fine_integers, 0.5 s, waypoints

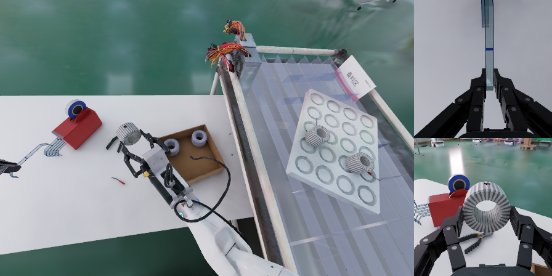R 425 124 194, 79 60 -11, 60 -80 1, 62. L 368 467 119, 21 -14 -97, -54 -84 1, 10. Camera 147 -4 717, 46 -18 -87, -9 -98 15
42484,12373,19395,-19560,-6640,-17633,6163,36832,46664,11867,29142,-8611,3763,1001

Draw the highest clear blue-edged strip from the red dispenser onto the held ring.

42493,12369,19418,-19558,-6630,-17633,4454,38471,42622,20679,28729,-9266,3592,556
